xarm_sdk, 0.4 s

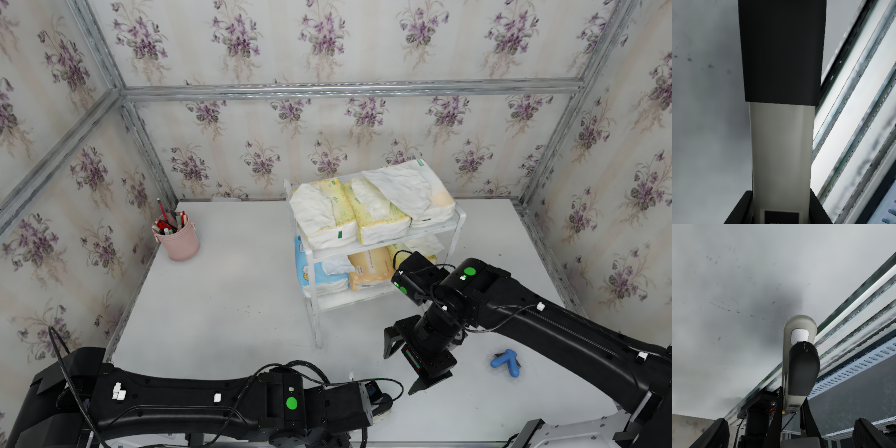R 133 -85 159, -20 36 -91, -87 -50 -1, 70. L 56 39 78, 14 -25 -96, -89 -46 -1, 26. Camera -115 23 807, 69 2 -73, 1 -100 -1
right.set_servo_cartesian([133.2, -85.0, 159.1, -179.5, 24.2, -60.0])
right.set_gripper_position(641)
left.set_servo_cartesian([55.7, 39.2, 78.0, -179.4, -16.8, -62.7])
left.set_gripper_position(239)

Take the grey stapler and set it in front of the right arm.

right.set_servo_cartesian([127.3, -75.3, 135.9, -179.6, 24.5, -60.2])
right.set_gripper_position(612)
left.set_servo_cartesian([70.2, 18.4, 103.1, -179.7, -24.3, -59.7])
left.set_gripper_position(0)
